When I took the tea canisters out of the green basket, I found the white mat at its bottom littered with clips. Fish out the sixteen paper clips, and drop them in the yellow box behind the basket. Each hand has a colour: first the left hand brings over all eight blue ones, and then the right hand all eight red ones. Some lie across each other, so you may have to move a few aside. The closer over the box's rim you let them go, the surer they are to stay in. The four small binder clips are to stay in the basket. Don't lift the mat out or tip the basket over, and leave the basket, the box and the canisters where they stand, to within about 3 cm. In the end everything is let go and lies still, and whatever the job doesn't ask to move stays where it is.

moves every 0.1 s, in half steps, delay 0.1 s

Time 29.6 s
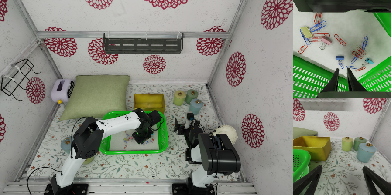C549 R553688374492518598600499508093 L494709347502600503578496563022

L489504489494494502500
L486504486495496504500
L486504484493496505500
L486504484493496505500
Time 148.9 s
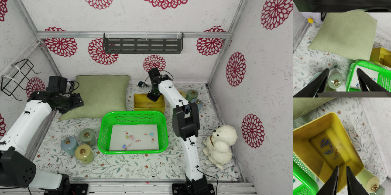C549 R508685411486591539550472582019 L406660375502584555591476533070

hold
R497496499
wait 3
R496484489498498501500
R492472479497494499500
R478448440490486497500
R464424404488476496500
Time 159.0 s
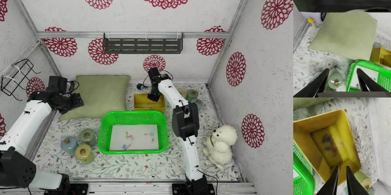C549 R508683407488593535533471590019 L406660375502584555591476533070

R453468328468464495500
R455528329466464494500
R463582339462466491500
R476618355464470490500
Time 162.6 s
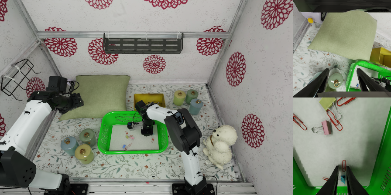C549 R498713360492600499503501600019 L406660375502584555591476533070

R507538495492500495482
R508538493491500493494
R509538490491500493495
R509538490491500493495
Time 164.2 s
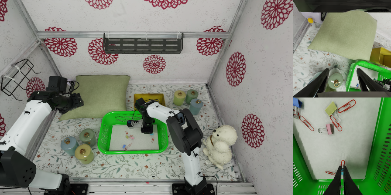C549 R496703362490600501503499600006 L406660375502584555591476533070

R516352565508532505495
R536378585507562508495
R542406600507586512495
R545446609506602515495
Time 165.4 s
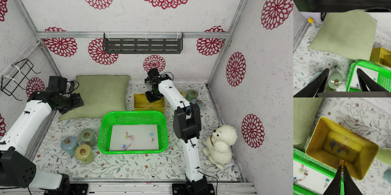C549 R507684405485594532591501542006 L406660375502584555591476533070

R504500552515520505515
R506498545514514503512
R507498542513510501500
R508500540511508500500
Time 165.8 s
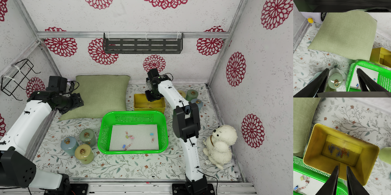C549 R507684407484593534593502537020 L406660375502584555591476533070

R510502537511508500500
R509502531508508499500
R508502521506506500500
R502502512
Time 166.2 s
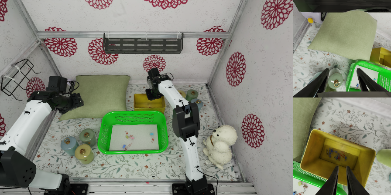C549 R508685411485591538594501534020 L406660375502584555591476533070

R500498504
hold
hold
hold
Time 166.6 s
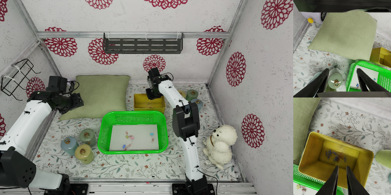C549 R508684411485591539594501533020 L406660375502584555591476533070

hold
R500488487497500499500
R498476477496504500500
R497452435490514502500
R496430397484524504500
R494438353479536506500
R489448327477542507500
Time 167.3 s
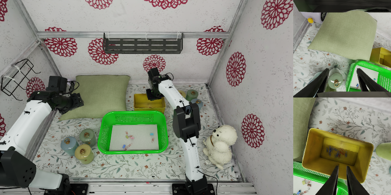C549 R508680402488593535597503524020 L406660375502584555591476533070

R487498323479548506500
R488542336477552502500
R497576349480552499500
R503582364487554499500
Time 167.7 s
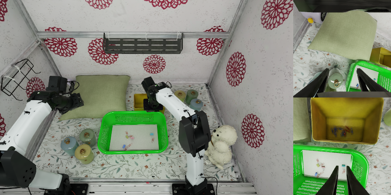C549 R505685375494597523600505502020 L406660375502584555591476533070

R513578375496550500500
R516572383502548499500
R512574412507536502500
R505582434510526503500
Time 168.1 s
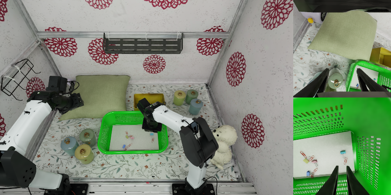C549 R507700353502599517598501482020 L406660375502584555591476533070

R500564470510518505500
R495542491510512505500
R493510509512506504500
R498504505509502501500
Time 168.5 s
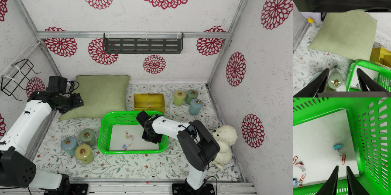C549 R506709350500598521597505475020 L406660375502584555591476533070

R506506493
R511508485498500494500
R513508482497500493500
R515508482497498493500
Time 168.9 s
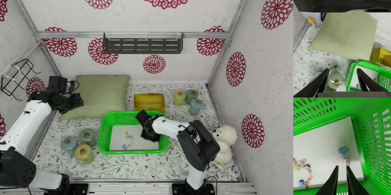C549 R505709351499597523596507474020 L406660375502584555591476533070

R513508484497498493500
R511504489
R506498493
R503498497
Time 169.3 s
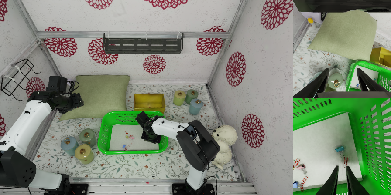C549 R507710350502598522597504474020 L406660375502584555591476533070

R503498497
hold
hold
hold
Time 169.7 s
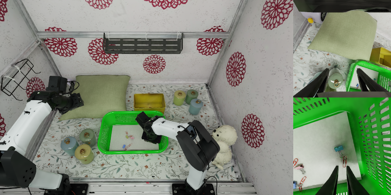C549 R507710349503598521597503474020 L406660375502584555591476533070

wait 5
R501508497497504499500
R504520494495510498500
R507532491492510495500
R510542488488508492500
R514550486485506489500
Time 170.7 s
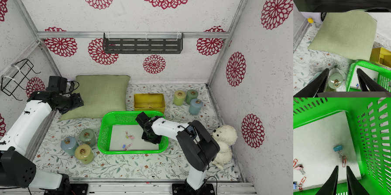C549 R507711349504598520596502472020 L406660375502584555591476533070

R513550484485504489500
R510538488488504492500
R510536488489504493500
R510538488488504492481
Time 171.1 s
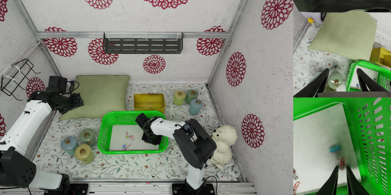C549 R508713348506598518596500472020 L406660375502584555591476533070

R510538488488504492481
R512538487488502492493
R511538485488502492495
R511538485488502492495
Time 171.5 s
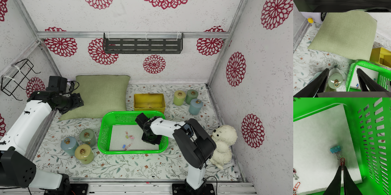C549 R508713349505598518596500472006 L406660375502584555591476533070

R511538485488504492495
R511538485488504492495
R511538485488502492495
R511538485488502492495
R511538485488504492495
R506512493495502498495
R498484501504502505495
R501478497504502505495
R504474492
R503454497
R505440496
R504408505
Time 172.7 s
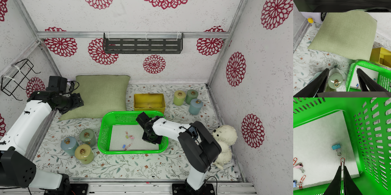C549 R509708347504598520596502472006 L406660375502584555591476533070

R497376516
R497388516
R508416504
R515464490492502495495
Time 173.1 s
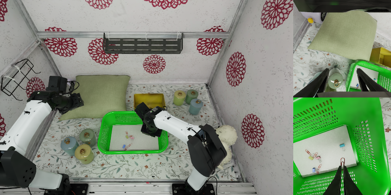C549 R506690351501597524596506472006 L406660375502584555591476533070

R515488488492500495495
R507494497495500498495
R501494504
R498492507
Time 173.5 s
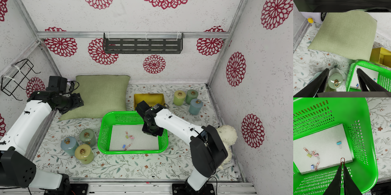C549 R509689349504598520596501472006 L406660375502584555591476533070

R496492508
R495492508
R494496507
R496500501
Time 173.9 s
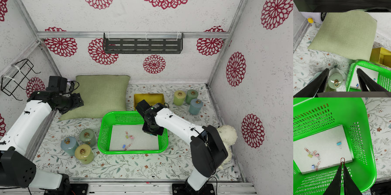C549 R508688350504598521596502471006 L406660375502584555591476533070

R497504499
R497504499
R497504499
hold
hold
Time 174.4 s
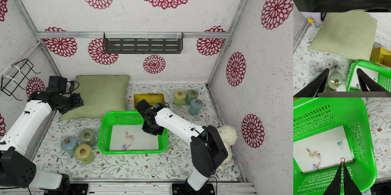C549 R508688350503598520596503471006 L406660375502584555591476533070

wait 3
R497498514
R495492526501502502495
R488478560503502507495
R487466584506502511495
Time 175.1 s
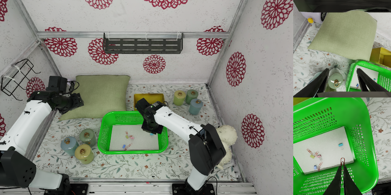C549 R507686356502598521595505470006 L406660375502584555591476533070

R488456617509500514495
R492452633510500515495
R503456640510498515495
R510460641512496515495
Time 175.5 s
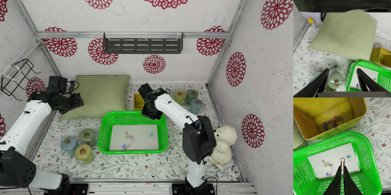C549 R506679376495596528593515467006 L406660375502584555591476533070

R512480641511496513495
R506498643513494512495
R501528628512494510495
R495552611512494508495
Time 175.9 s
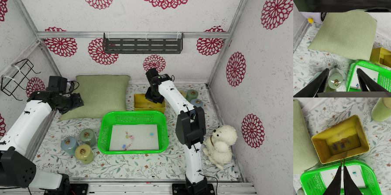C549 R509677400489593534592523467006 L406660375502584555591476533070

R491550578511494507495
R488534560511494507495
R487508539513496506514
R490492529513496506514
